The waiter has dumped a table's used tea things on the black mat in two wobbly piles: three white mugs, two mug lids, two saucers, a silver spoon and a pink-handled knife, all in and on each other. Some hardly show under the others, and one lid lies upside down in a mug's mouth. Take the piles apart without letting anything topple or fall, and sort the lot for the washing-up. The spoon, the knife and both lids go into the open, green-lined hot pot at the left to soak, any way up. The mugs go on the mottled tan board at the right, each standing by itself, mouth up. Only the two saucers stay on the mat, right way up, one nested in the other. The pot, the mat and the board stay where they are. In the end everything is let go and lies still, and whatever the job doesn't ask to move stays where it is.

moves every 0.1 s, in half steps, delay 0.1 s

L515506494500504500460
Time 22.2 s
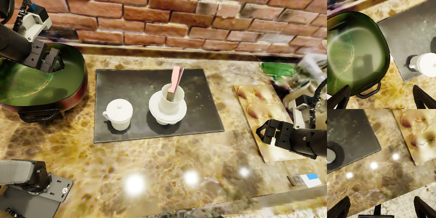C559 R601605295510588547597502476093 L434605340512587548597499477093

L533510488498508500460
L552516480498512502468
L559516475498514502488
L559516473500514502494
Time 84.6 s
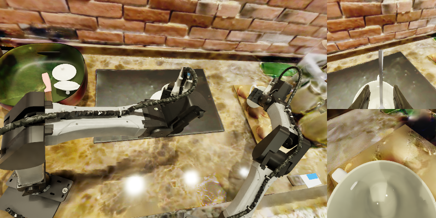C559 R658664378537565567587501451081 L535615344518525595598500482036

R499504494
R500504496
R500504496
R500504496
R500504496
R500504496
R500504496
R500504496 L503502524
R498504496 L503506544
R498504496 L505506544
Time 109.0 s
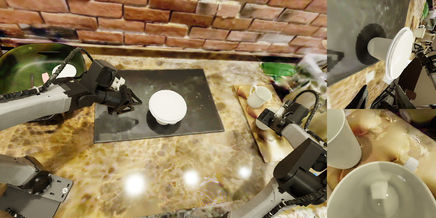C559 R663664345541570559581501442081 L502641334574564522560423522042

R508506499504506496490 L522498497505502493500
R506506499504506496490 L516498498505502495500
R504506500504506498490 L512496499504502496500
R506506497504506498490 L510496497
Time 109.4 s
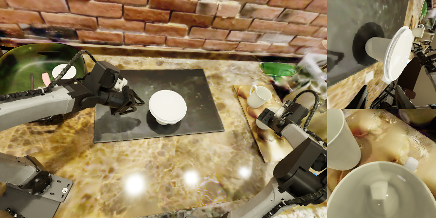C559 R663664346542569559581501441081 L503641334575563522559422521042

R506506497504506498490 L510496497
R504506498 L510492497504502496500
R502504496 L507494495
R500504496 L506496497
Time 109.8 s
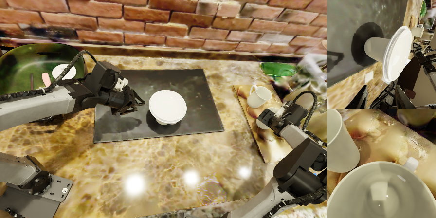C559 R664664346544567560580501440081 L504641334575562522559422521042

R500504496 L502496498
R500504496 L500496500
R498504496
R498504496
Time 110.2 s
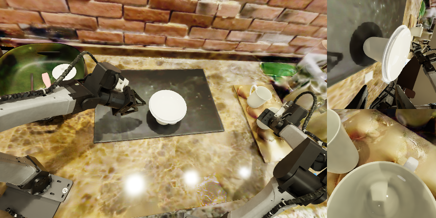C559 R664664346545567560579501439081 L505641334576562522558421520042

R498504496
R498504496
R498504496
R498504496
R498504496
R498504496
R498504496
R498504496
R498504496
R498504496
R498504496
R498504496
R498504496
R498504496
R498504498 L517510504502500500494
R498504498 L531518508502500500494
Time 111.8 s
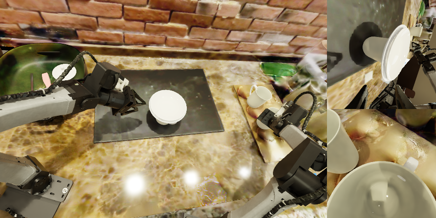C559 R664664346545567560579501439081 L505641334576561522558421520040

R498504496 L544528513
R498504496 L544536517502498502500
R498504498 L539530524504496502500
R498504496 L529512523506494499500
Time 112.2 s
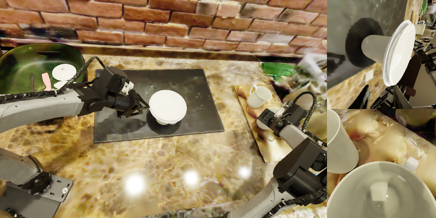C559 R664664346545567560579501439081 L509645333576562520559421519037

R498502498 L527506523506494499500
R498504498 L527504523506494499500
R498504498 L527508521504496500500
R500502496 L527508521
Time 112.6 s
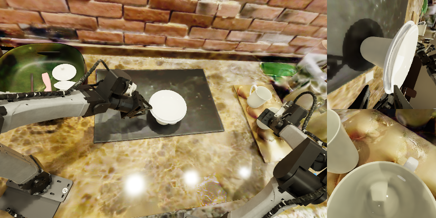C559 R664664346545567560579501439081 L512648334576562521559421519037

R500504496 L527504521
R500502498 L527504521504496500500
R498502498 L524504519
R498502498 L520502518
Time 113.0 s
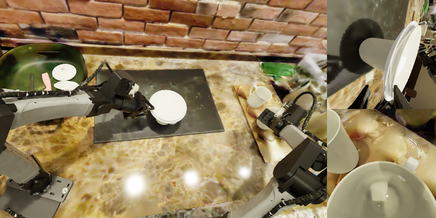C559 R664664346545567560579501439081 L515649335576562521559421519037

R498502498 L516498516504496500500
R498502498 L514496516
L514496516
L512498515
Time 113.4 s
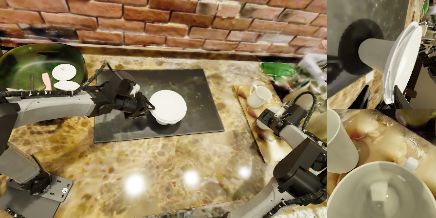C559 R664664346545567560579501439081 L515650335576562521559421519037

L512498515
L509500511
L507500507
L502500504
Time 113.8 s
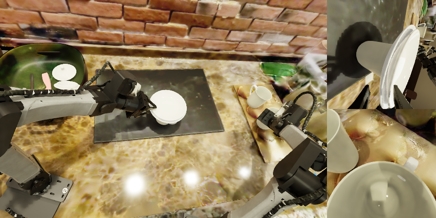C559 R664664346545567559579501439081 L516649337576561523558421518037

hold
hold
hold
hold
L500500500500500500464
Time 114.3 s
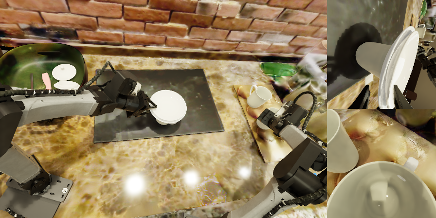C559 R664664346545567559579501439081 L517649337576561523558421518037

L500500500500500500464
L500502500500500500486
L498506498498500502492
L496506498498500502492
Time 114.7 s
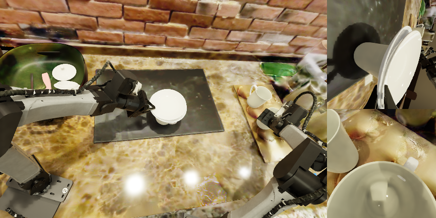C559 R664664346545567559579501439081 L517649338576560524558420518010

L496506498498500502492
L496506498
L496506498
L496506498
L496506498
L496506498
L498506498
L498506498
L498506498
L498506498
L498506498
L498504498
L498504498
L498504498
L498504498
L498504498
L498504498
L498504498
L498504496
L498504496
L498504498
L498504498
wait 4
L498498498
L500492498
L500484498
L500474500
L500464500
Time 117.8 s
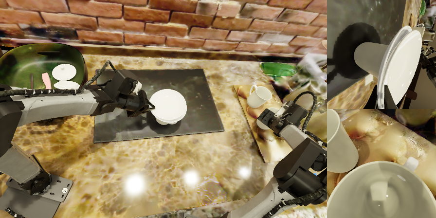C559 R664664346545567559579501439081 L517648338576561523558421518010

L500452500
L500456500
L500462500
L502464502505500493492
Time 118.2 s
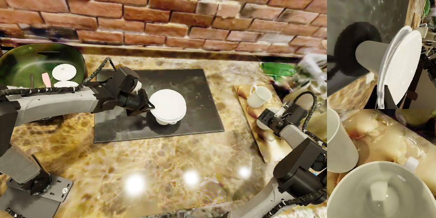C559 R664664346545567559579501439081 L516647337574564521561423520010

L504464504505500493492
L504464504507500493492
L504464504507500493492
L505466505507500491492
